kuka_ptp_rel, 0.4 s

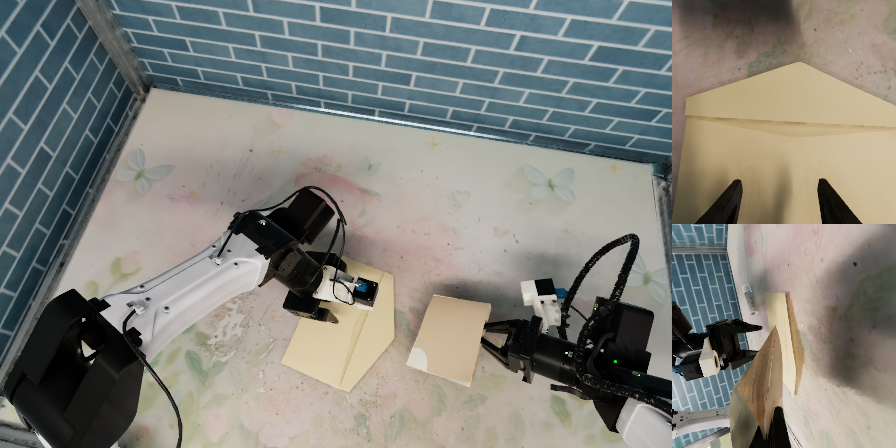R joints -4 95 46 -16 -62 31, 322 -177 95, 25 87 -43, -17 -39 -90, 1. L joints -26 118 83 -45 31 69, 336 41 47, -9 -53 -84, -99 15 1, 55. Camera 159 6 763, 41 8 -91, 19 -98 0

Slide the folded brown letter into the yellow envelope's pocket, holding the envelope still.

R: PTP_REL {A1 3.55, A2 -1.72, A3 -2.16, A4 3.47, A5 2.06, A6 3.05}
R: GRIP(0.0)
L: PTP_REL {A1 1.86, A2 1.25, A3 2.93, A4 -4.16, A5 -2.56, A6 3.74}
L: GRIP(80.1)
